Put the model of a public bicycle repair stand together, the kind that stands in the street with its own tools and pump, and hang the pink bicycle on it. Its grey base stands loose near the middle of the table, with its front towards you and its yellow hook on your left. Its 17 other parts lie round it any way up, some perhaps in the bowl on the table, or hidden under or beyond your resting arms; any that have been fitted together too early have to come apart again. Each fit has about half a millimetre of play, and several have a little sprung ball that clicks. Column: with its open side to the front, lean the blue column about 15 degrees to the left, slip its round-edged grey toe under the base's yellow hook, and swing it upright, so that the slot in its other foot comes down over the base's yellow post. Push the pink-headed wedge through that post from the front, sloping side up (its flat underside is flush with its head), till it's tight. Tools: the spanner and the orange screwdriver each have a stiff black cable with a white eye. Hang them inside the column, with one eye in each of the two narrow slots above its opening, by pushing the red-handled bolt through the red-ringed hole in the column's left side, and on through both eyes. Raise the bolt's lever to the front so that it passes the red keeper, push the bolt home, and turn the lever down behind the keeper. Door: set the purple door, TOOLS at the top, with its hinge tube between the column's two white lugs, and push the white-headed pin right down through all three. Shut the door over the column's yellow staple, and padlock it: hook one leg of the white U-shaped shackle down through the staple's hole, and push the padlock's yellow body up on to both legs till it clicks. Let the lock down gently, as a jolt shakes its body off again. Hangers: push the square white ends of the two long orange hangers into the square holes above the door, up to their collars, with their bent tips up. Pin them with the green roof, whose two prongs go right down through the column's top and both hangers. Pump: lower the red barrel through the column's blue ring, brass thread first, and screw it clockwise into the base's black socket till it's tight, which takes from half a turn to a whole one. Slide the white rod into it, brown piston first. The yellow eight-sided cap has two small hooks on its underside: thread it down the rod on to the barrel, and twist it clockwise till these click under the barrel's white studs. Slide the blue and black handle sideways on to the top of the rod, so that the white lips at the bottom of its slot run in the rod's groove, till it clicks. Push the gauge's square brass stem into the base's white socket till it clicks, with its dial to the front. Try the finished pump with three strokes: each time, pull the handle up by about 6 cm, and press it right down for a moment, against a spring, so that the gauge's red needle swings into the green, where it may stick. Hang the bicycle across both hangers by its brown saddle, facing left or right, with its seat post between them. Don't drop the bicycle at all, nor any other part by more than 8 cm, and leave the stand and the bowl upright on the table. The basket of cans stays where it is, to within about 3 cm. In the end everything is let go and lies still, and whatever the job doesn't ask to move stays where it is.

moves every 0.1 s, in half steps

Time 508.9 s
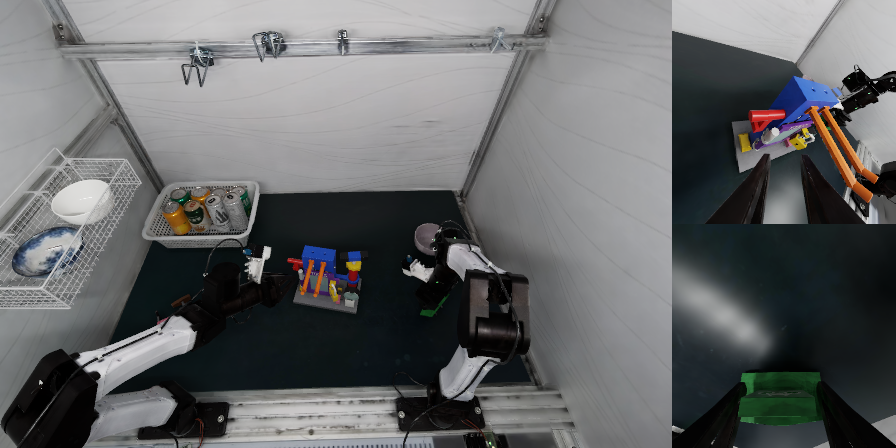C550 R568714359498600504569498572071 L469677356570534562569448450030

R495508497
R495506497
R496502501500500500495
R496500503500500500495
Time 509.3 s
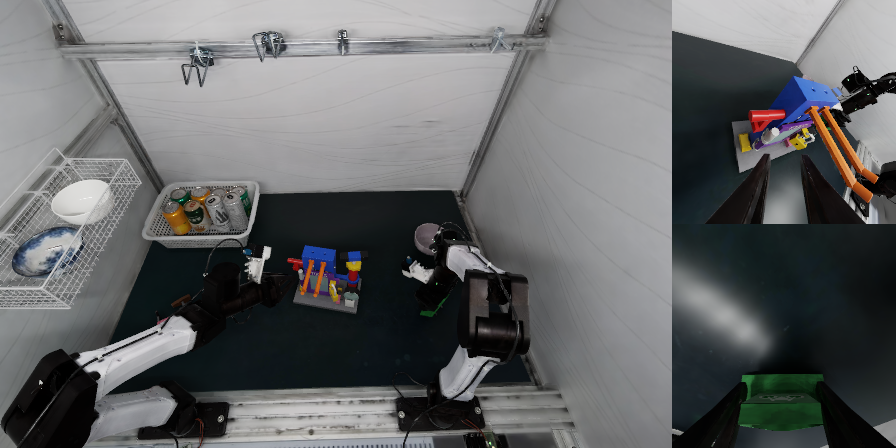C550 R568715358498600504569499572068 L469677356570534562569448450030

R498500500500500500491
R498500500500500500491
R500500500500500500491
R500500500500500500491
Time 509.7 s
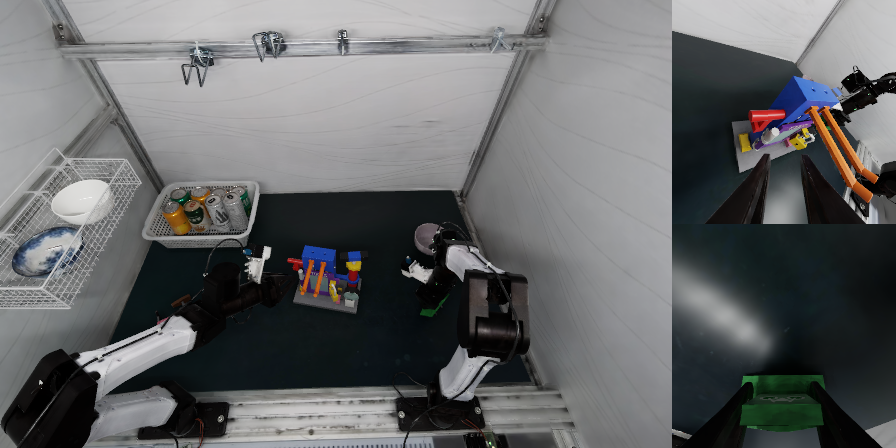C550 R568715358498600504569498572055 L469677356570534562569448450030

R500500500500500500491
R500500500500500500491
R500500500500500500491
R500500500500500500491
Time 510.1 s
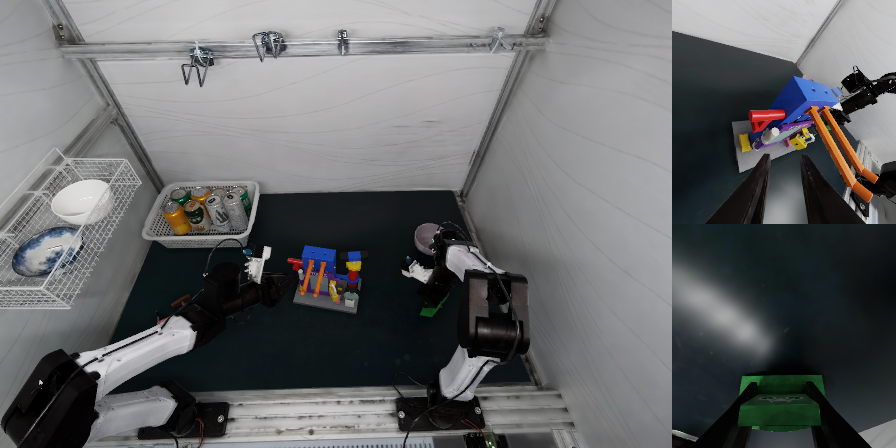C550 R568715358498600504569498572048 L469677356570534562569448450030

R500500498500500500495
R500500498500500500495
R500500500500500500495
R500500498500500500506
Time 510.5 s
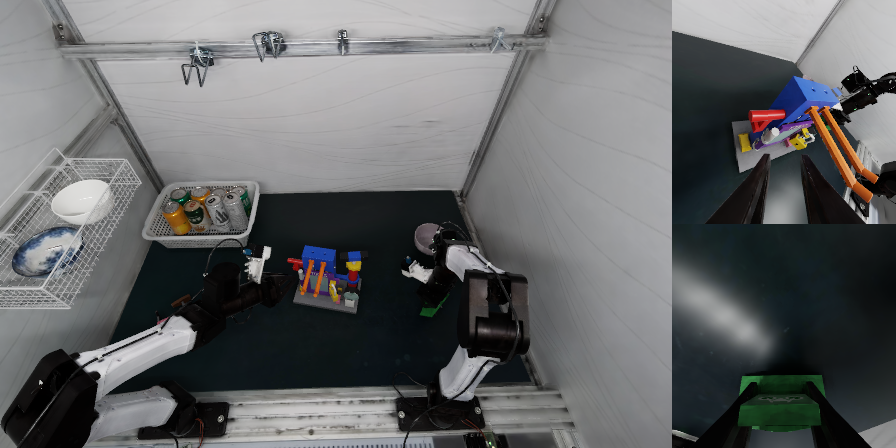C550 R568715358498600504569498572048 L469677356570534562569448450030

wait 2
R499494492496500501500
R498488484492500501500
R494474483492506503500
R489458481493510505500
R477436483499520506500
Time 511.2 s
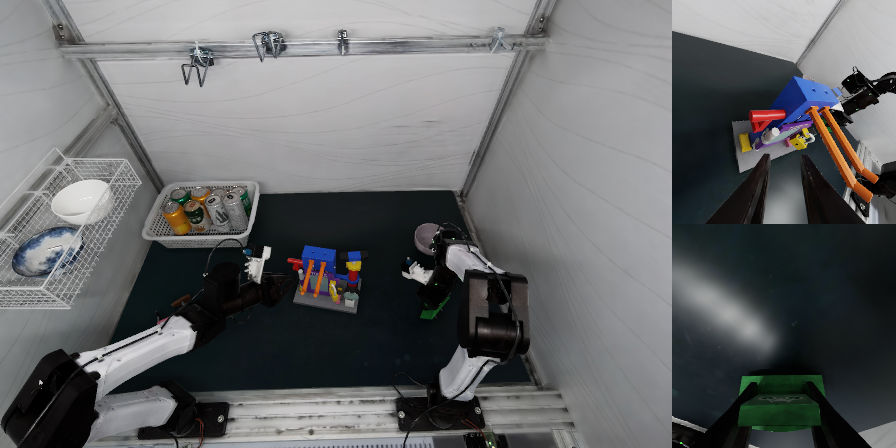C550 R567714355498600499571502570048 L469677356570534562569448450030

R467414492507530509500
R447396493518542512500
R432388489520552513500
R417382485524558515500
